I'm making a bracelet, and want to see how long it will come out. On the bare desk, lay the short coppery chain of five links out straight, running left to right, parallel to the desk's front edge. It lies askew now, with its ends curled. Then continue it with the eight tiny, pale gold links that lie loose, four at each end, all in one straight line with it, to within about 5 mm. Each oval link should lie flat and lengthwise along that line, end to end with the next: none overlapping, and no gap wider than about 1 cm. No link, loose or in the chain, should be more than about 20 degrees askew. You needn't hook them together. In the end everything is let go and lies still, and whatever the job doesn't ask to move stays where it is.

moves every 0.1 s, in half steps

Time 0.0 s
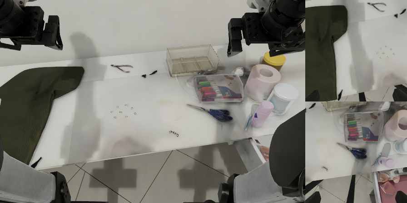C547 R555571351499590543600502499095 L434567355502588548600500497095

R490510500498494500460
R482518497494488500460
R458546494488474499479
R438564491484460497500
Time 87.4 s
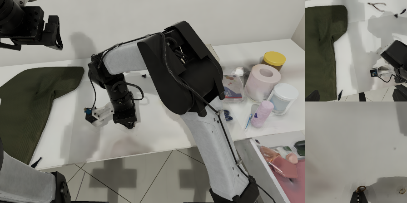C547 R481640351513599494491507599004 L434567355502588548600500497094

R500516500512604493500
R500516500514624493500
R500516502516632493500
R502516504516632491500
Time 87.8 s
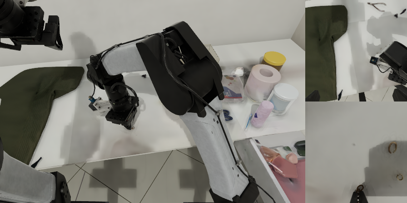C547 R480640350513599494544500590004 L434567355502588548600500497094

R506516504510596492500
R508516506506560494500
R508514506506532502500
R508512508506518508500
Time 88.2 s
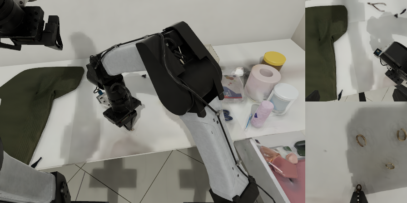C547 R480640350512599493569496573004 L434567355502588548600500497094

R506514508507512516500
R504514506507508522500
R504514506507506524500
R504514508507504526500
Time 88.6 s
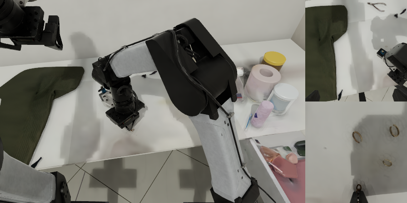C547 R480641349502600497571501570004 L434567355502588548600500497094

R504514508507502524500
R504514506507500522500
R504514506505500518500
R504514506505500514500
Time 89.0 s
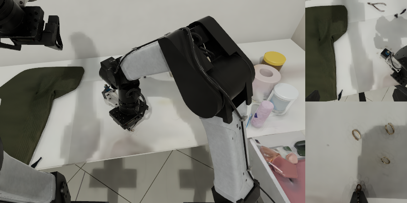C547 R480641349491600500572506569004 L434567355502588548600500497094

R504514506504500510500
R506514506502500506500
R506514506504474502500
R506514506508448500500
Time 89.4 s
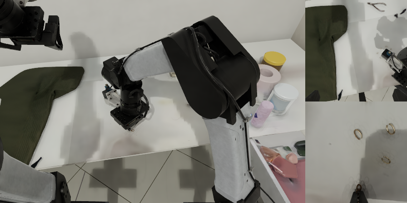C547 R480640349488599501568507573004 L434567355502588548600500497094

R506514506512418501500
R506514508514400501500
R506514508518390501500
R504514510518386501500
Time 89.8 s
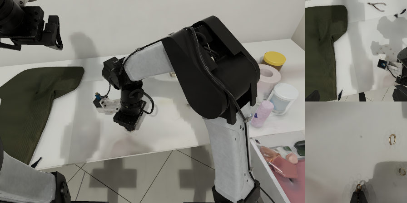C547 R480640349488599499529504596004 L434567355502588548600500497094

R505514512518390501500
R503514512518394499500
R503514514514424501500
R505514516512454501500
